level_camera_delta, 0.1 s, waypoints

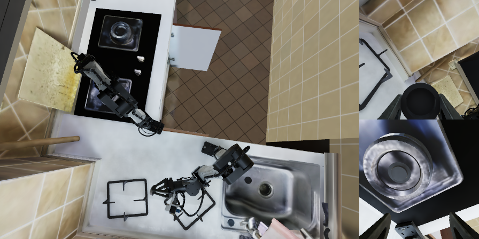R -382 949 337, 4 100 -3, 65 -1 76, 77. L -116 864 -204, -99 -6 -13, -2 -86 52, 47. Camera 1070, 0 99 15, 100 0 0

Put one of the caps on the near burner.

R521487422488499496503 L502485501496500506457
